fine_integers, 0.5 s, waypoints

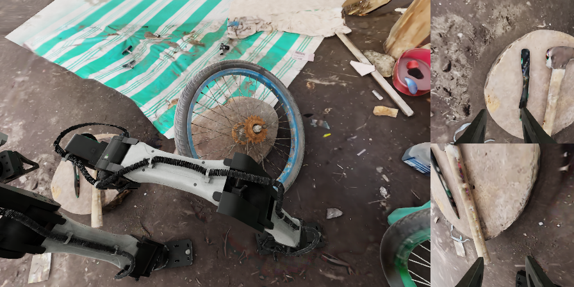R 204 276 149, 11 43 -90, -2 -90 -43, 45. L 270 540 168, 35 -9 -93, 26 -95 19, 39. Camera 7 2 711, 45 -2 -90, -12 -99 -4
20412,27578,14873,-26913,590,-1362,4548,27021,53984,16792,29217,4455,5025,3934

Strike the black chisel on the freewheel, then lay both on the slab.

21308,30125,17397,-25569,-685,-2385,4618,27024,53988,16744,29210,4457,5013,3994
